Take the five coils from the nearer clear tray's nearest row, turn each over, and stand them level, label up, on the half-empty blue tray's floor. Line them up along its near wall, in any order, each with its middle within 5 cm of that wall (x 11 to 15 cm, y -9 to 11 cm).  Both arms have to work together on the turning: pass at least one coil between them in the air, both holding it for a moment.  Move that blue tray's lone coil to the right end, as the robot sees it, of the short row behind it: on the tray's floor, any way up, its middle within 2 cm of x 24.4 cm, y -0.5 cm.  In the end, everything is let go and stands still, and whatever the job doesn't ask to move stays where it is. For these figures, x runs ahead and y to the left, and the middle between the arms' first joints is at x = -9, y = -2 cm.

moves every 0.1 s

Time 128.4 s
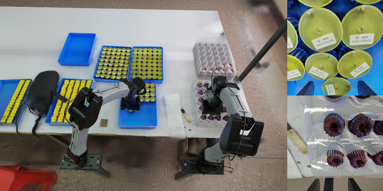C560 R585712343499600498600500492039 L481730358500600500600500496061

L502502504
L503500504500501500500
L502500504500501500500
L502499504
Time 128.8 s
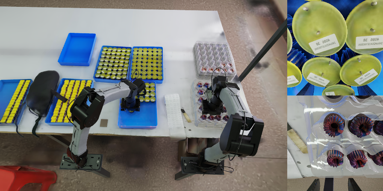C560 R585712343499600498600500492039 L480732358498600498600502496061

L503497505
L503495505
L503495505
L503495505
L503495505
L503495505
L503495504
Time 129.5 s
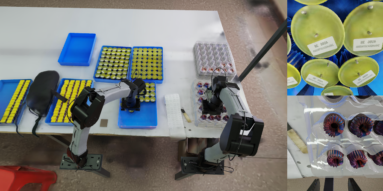C560 R585712343499600498600500492039 L481732359499600498600501496061

L502497503
L501498502
hold
hold
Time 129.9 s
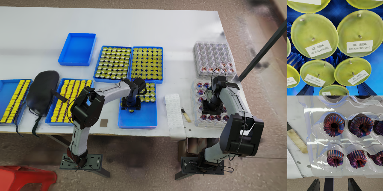C560 R585712343499600498600500492039 L482731359500600499600500495061

hold
hold
R500500500500501500500 L499500500499500501465
L499500500500500500465
L500500500500500500484
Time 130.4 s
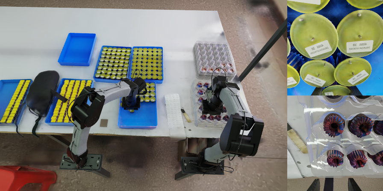C560 R585712343499600498600500492039 L482731359499600499600501495034

L499500499500500500492
L500495500500500501492
L502489502500500501492
L503481504
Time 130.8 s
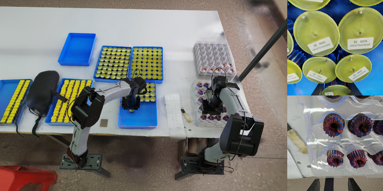C560 R585712343499600498600500492039 L481730359498600498600502495034

L504475505
L503471504502503499490
L503466504502507498490
R501500500 L505470505503515497490
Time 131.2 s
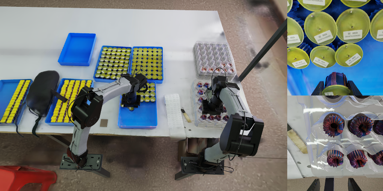C560 R585712343499600498600500491039 L481723359496600496600503491034

L506474506504521497490
L507480505504525497490
L507484505504527497490
L508487504504529497490
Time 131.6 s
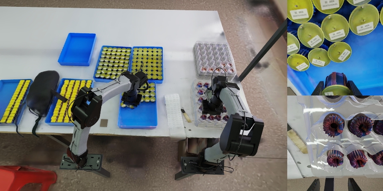C560 R585712343499600498600500491039 L483720360498600497595501469034

L509488503504529498490
R501501500 L510489503504530498490
L510490504503530499490
R501502500 L509492504503530500490
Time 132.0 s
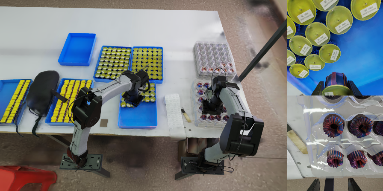C560 R585712343499600499600500491039 L485718361499600499583500444034

R501502499 L509494504503530500490
R501503499 L508497502502530501490
R501503498 L507498502502530501490
R501504497 L508498503502530500490
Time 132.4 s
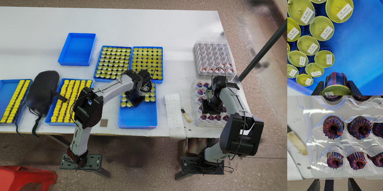C560 R585712344500600499600500491039 L487718362500600500563500423034

R501505497 L508497503502530500490
R501506496 L509497503503530500490
R501507496 L509497503503530500490
R500507496 L509497502502530501490
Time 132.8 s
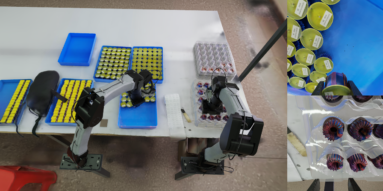C560 R585713344500600500600500491039 L489718363500600501539501408034

R500507496 L508497503502530501490
R500506495 L508497503502530500490
R501506495 L508497502502530500490
R501506496 L509497502502530500490
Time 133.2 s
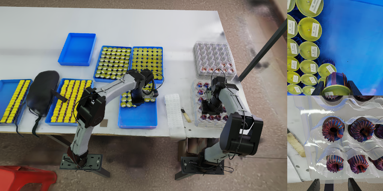C560 R585714344500600500600500491039 L491717364501600502512502401034

R501506496 L509497502502530501490
R500507496 L509497502502530501490
R500507495 L509497502502530500490
R500507495 L509497502502530500490
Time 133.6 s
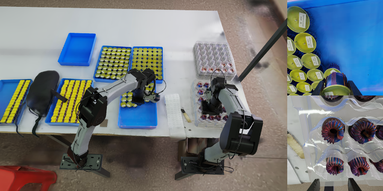C560 R585715344500600500600500491039 L493717365501600503483503401034

R500506495 L509497501502530500490
R500506496 L510498501501530500490
R500506496 L510498501501530500490
R501506496 L509498501501530500490
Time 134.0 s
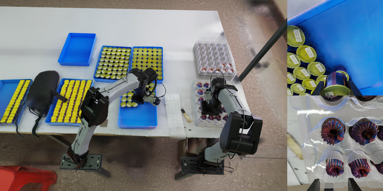C560 R585716344500600500600500491039 L495717365501600503456503410034

R501506496 L508497500501530500490
R500506496 L508498499501530499490
R500505495 L507500499501529499490
R500505495 L506505498501522499490
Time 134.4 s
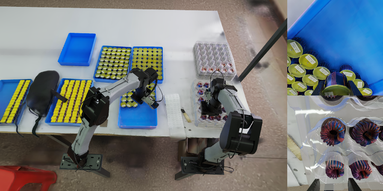C560 R585717344500600500600500491039 L496717366502600503434503425034

R501504496 L505508497500514500490
R500504496 L504511497500508500490
R500504496 L502514495499505500490
R500504496 L501513494498503501490
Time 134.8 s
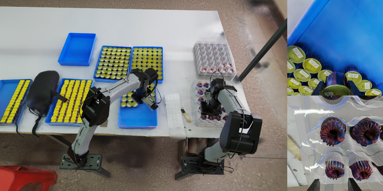C560 R585718344500600499600500491039 L497718367503600504427505431034

R501503497 L499513493498502501490
R500501498 L500513494
L500512494
L500509494
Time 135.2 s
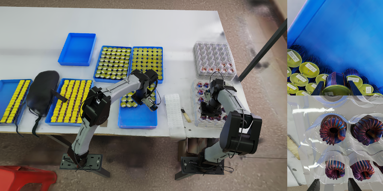C560 R585718343499600498600500491039 L497721366503600504427505432034

L500507494
L500506494
L500506494
L500506494
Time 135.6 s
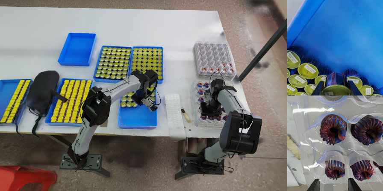C560 R585718343499600498600500492039 L497722366502600503427504432034

L501504495
L501502497
L501501498
hold
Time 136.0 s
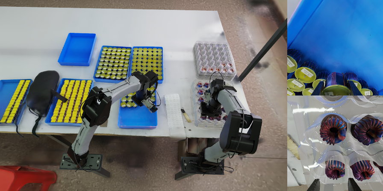C560 R585718343499600498600500492039 L497723365502600503426503432034

hold
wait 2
R501505500 L501507499499500501490
R502510499 L501515498498500502490
R501513499 L500522498497500503490
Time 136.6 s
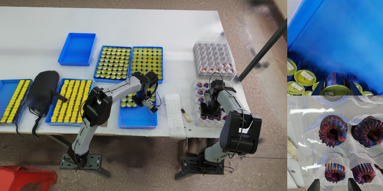C560 R585720343500600499600500492039 L497724365502600502426503433034

R501513499 L499525497496500504490
R501511499 L498520498497500503490
R501509499 L499513499
R501506499 L500506500
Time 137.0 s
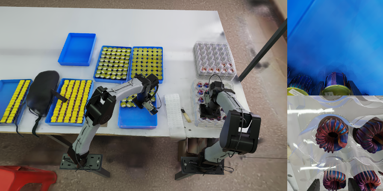C560 R585723343500600500600500492039 L497730364499600499426499433034

R501504499 L500504500
R501503499 L500503499
R500503499 L500503500
R500503499 L499504500
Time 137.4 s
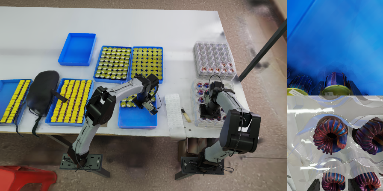C560 R586723343500600499600500492039 L497730364499600499426499433033

R500502499 L499503500
R500501499499500501480 L499503500499500501514
R500501499499500501480 L499502500500500501514
R497501499499500502489 L500502500500500501509
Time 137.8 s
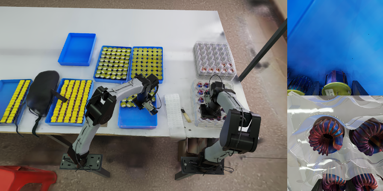C560 R587723343501600499600499493031 L497731364499600499426499433046

R497501499499501501490
R497501499499501501490
R498501499
R499495501 L502489502502500498500
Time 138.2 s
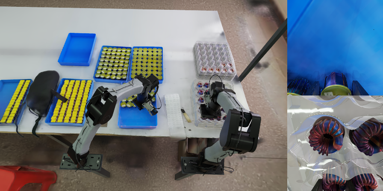C560 R587723343501600499600499493030 L497731364499600499426498433046

R499490504 L504478504504500496500
R500481505 L505467506506500494500
R500472505 L507455508508500491500
R500464506 L508452508506497487500
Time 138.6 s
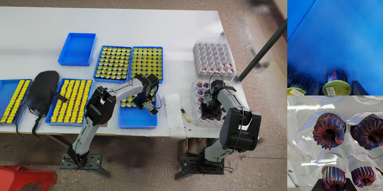C560 R585720342498600494600502492030 L498728364501600500426501433046

R502459507504501499490 L508453506503494485500
R500462511509503504490 L507462502498491482500
R496467512513505510490 L506469501494488479500
R487471514515507515490 L505472501492485477500
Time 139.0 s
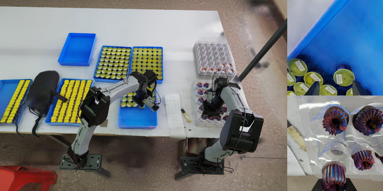C560 R584714342490599494599509488030 L501722365516599499431511429046

R480471516517507519490 L506472499490485476500
R472471517517507521490 L509471496489486475500
R469471516517507522490 L510470494489487474500
R466473513516507524490 L510469493488488474534
